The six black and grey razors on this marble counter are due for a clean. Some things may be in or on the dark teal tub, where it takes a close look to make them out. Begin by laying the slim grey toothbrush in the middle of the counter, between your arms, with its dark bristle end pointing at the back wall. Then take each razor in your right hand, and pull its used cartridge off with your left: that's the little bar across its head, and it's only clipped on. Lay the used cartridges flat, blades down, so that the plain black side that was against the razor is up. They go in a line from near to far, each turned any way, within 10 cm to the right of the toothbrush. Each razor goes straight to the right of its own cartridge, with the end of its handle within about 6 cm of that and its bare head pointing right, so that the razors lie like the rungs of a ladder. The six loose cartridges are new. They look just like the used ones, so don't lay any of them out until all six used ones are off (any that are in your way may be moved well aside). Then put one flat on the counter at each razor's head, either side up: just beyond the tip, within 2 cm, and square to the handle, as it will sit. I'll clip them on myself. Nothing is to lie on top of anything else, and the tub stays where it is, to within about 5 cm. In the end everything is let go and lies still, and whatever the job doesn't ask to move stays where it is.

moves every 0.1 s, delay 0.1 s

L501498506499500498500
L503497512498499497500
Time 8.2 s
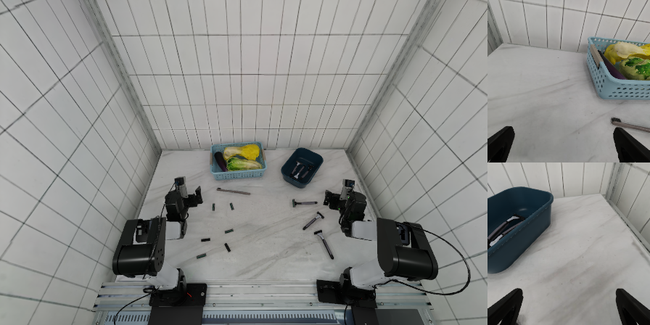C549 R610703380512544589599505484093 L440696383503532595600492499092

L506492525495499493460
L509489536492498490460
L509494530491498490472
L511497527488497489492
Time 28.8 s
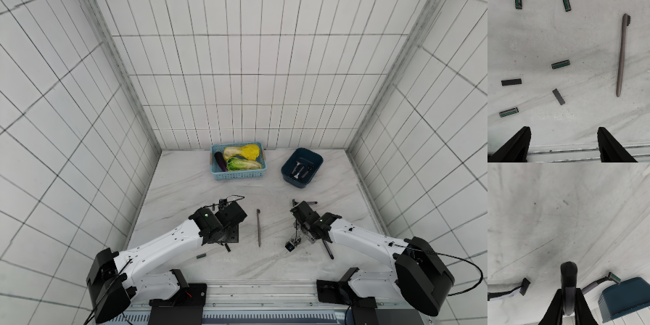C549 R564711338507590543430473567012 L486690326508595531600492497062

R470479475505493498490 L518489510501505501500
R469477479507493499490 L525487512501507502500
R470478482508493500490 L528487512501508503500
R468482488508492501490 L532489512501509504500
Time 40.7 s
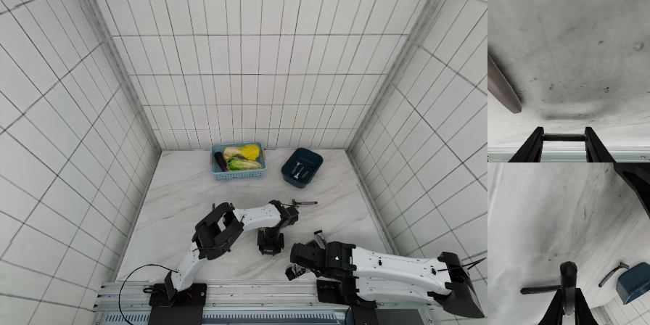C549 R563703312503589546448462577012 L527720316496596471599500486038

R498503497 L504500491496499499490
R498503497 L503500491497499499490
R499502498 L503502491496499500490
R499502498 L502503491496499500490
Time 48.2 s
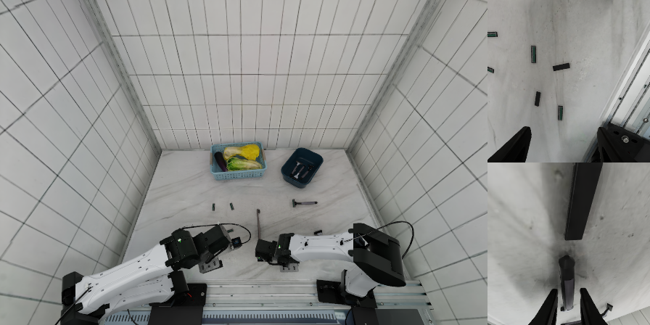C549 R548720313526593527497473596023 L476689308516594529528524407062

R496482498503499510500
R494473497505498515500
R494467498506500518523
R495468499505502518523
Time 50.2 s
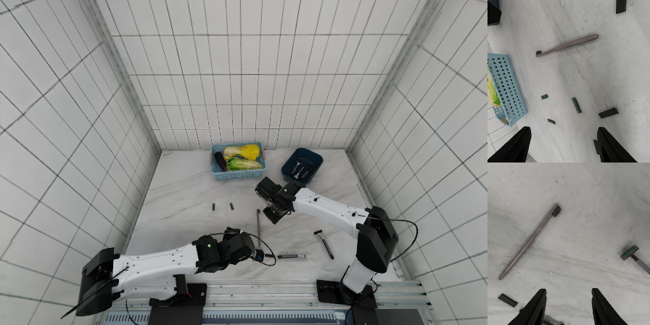C549 R533695351501596526579484559046 L498694323525576561473565429062

R500495536501518509500 L513506510516511509500
R501495537501519509500 L514505511517512509500
R499495532501516508500 L512505508515510508500
R504495537501517509500 L510505508514509508500
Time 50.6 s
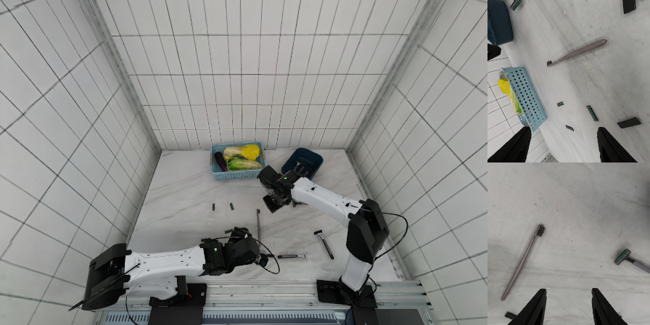C549 R534694362499597526590489543046 L502695325526569568460571443062

R506496537501518509500 L509503507514509507500
R504496533502516508500 L507503506512507506500
R507497537502518508500 L504505505510506506500
R509498538502518509500 L503504504509504505500
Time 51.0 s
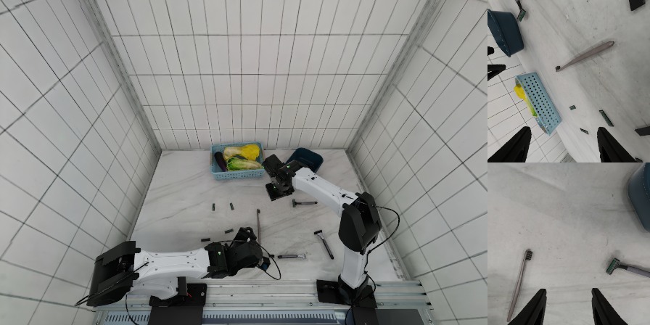C549 R537694371498597526596494529046 L505695326528564572453574453062

R507497535502516508500 L501505503507503504500
R513498537502518508500 L499505502505502504500
R514498537502518509500 L497505502503501503500
R512498534502516508500 L496506501502501503500
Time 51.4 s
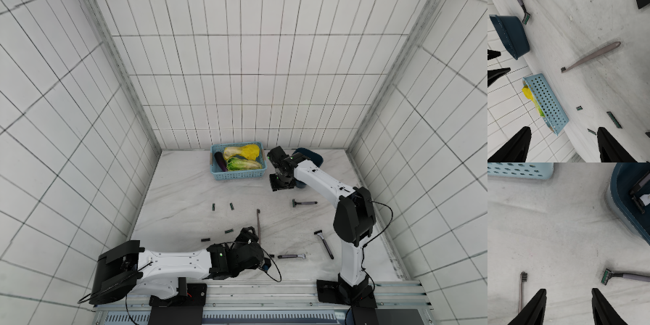C549 R542694382496596527600501509046 L507695327529560575450576458062

R517499536502517508500 L496506501502501502500
R519500537502518508500 L496506501
R516500533502516508500 L497505501
R520501534502517508500 L499502501
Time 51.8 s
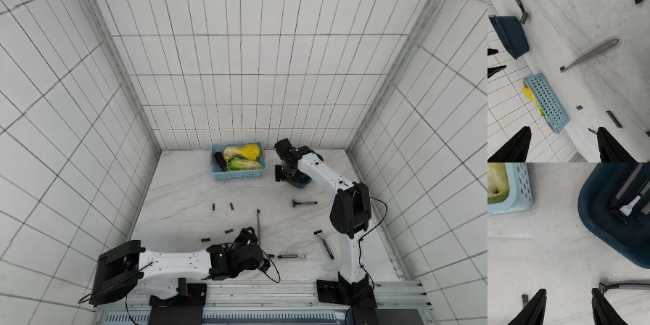C549 R548694393495596528599507491046 L506696327528560575448575459062

R522501534502518508500
R520500533503517508500
R524501533503517508500 L499502500
R527502532503518508500 L499502500
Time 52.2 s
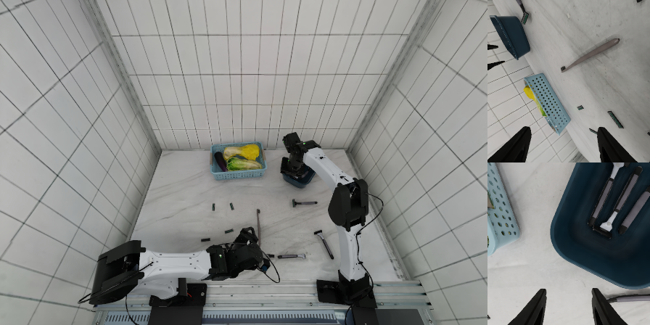C549 R556694402494596529596514474046 L506696327529559575448576460062

R525502531503516508500
R528503531503517508500
R529503530503517508500
R528503529503516507500
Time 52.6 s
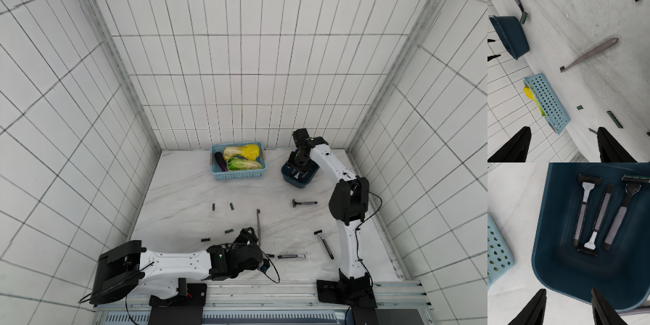C549 R565696411493595531588520458046 L506696327528559575448576460062

R519502521503511505500
R516502517503510504500
R513502515503508504500
R513501517503508504500
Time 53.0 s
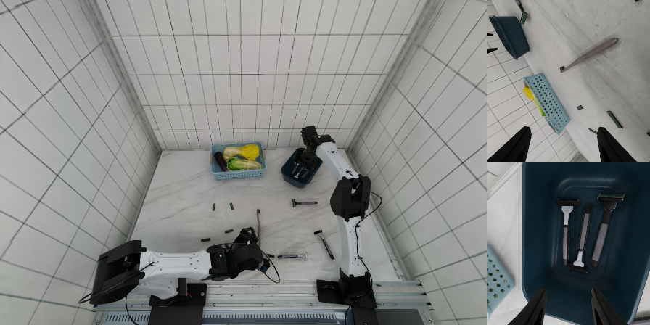C549 R572696415493594532582524448046 L506696327528559575448576460062

R513501517503507504500
R514501515503507503500
R511501511503505503500
R508501511503504502500
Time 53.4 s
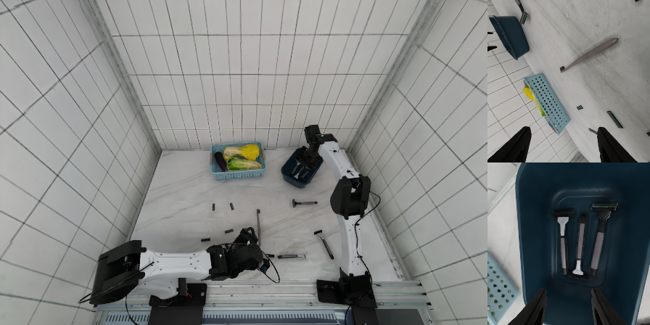C549 R576697418493594533578526442046 L506696327528559575448576460062

R507501511503504502500
R508501512503504502500
R509501512503504502500
R508501511503503502500
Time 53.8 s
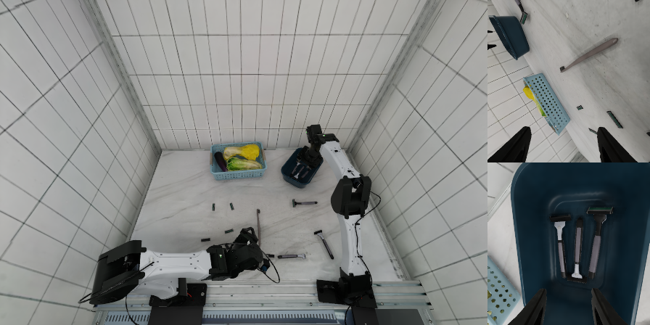C549 R578697419493594534575527440046 L506696327528559575448576460062

R505500509503502501500
R502500508503501501500
R501500508503501500500
R501500508503501500500
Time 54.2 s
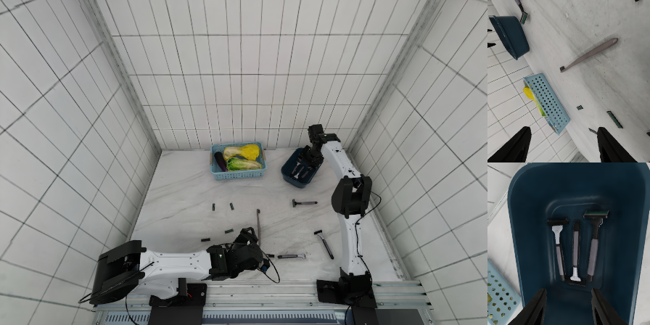C549 R579697419493594534574528439046 L506696327528559575448576460062

R501500508503501500500
R501500508503500500500
R501499507503500500500
R501498506
R501498504
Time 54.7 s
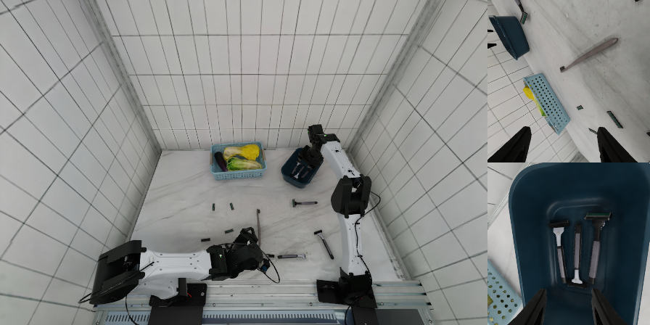C549 R579698421492593535574529439046 L506696327528559575448576460062

R501498502
R501500501
hold
hold
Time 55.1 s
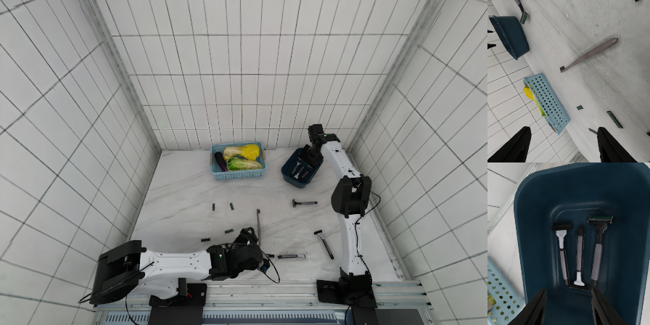C549 R579697421492593536574530439046 L506696327528559575448576460062

hold
R501504501
R501507502499500500500
R503516504498500500485
R503524506496500501485
R504532508495500501492
R503534508494500501500
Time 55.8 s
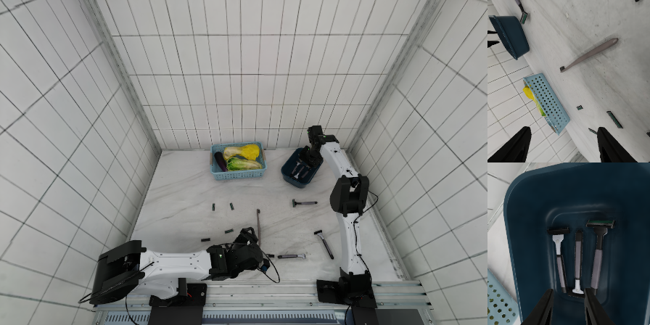C549 R580702424493593535573529438031 L506696327528559575448576460062

R501527502494499501500
R500522498495499501500
R499517496495498501500
R499515498496498501500
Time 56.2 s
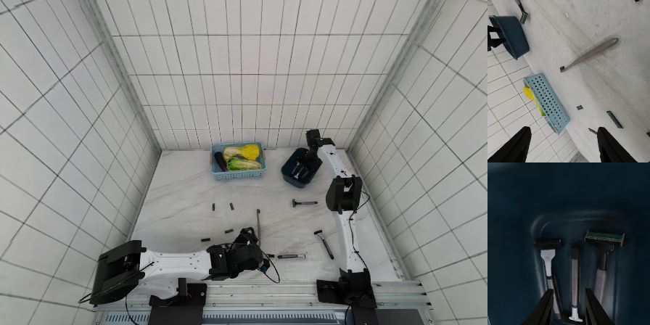C549 R581711427493595532572527437031 L506696327528559575448576460062

R499517498496498501500
R499517495496499501500
R499514495496499501500
R499510495497498501500
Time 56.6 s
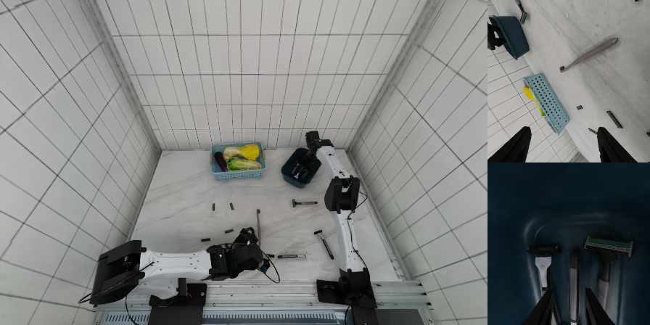C549 R581715428492595531572527436031 L506696327528559575448576460062

R498512496497498501500
R498512497
R498512497
R498512497
